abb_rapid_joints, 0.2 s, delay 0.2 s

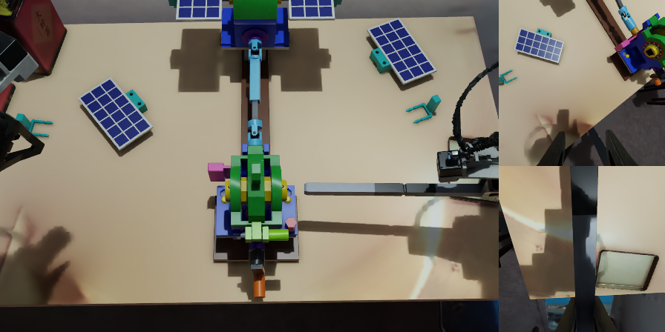R joints -15 109 57 -39 -6 -103, 293 -373 143, 1 11 -99, 100 -5 1, 16. L joints 8 82 63 -56 24 37, 301 280 308, 29 -37 -88, -57 -81 16, 39. Camera 12 -7 856, 41 0 -91, -1 -100 -1
T_ROB_R: MoveAbsJ [-15.1,108.7,56.6,-38.7,-6.1,-102.6], vmax, fine, tool0;
T_ROB_R: g_MoveTo 15.7;
T_ROB_L: MoveAbsJ [7.5,82.0,62.8,-55.6,24.3,37.1], vmax, fine, tool0;
T_ROB_L: g_MoveTo 39.5;

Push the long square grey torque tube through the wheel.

T_ROB_R: MoveAbsJ [-14.8,105.8,56.7,-42.1,-9.9,-104.1], vmax, fine, tool0;
T_ROB_R: g_MoveTo 0.0;
